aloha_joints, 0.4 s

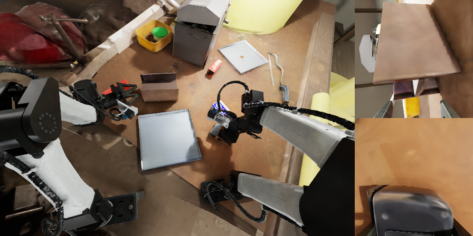R joints -19 80 37 -42 -14 -67, 216 -253 20, 16 20 -97, 74 -67 -2, 68. L joints 5 125 52 50 65 111, 444 103 61, 46 -87 -17, -8 15 -99, 56. Camera 56 3 552, 42 -13 -90, -15 -99 7
[0.083, 2.181, 0.902, 0.874, 1.132, 1.944, 0.60, -0.336, 1.398, 0.644, -0.729, -0.242, -1.164, 0.73]

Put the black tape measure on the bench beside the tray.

[0.083, 2.182, 0.902, 0.874, 1.132, 1.944, 0.58, -0.341, 1.399, 0.649, -0.733, -0.243, -1.168, 1.00]
